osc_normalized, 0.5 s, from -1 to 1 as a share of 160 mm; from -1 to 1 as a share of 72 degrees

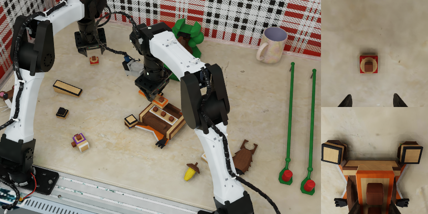R 320 4 105, 3 3 -100, 93 -37 1, 31. L 489 277 72, 20 7 -98, 47 -88 3, 52. Camera -397 -216 952, 62 17 -77, 27 -96 0

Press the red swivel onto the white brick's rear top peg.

[-0.003, -0.001, 0.001, 0.000, 0.000, 0.000, 1.00, -0.001, 0.001, -0.003, 0.001, -0.002, 0.002, -0.13]
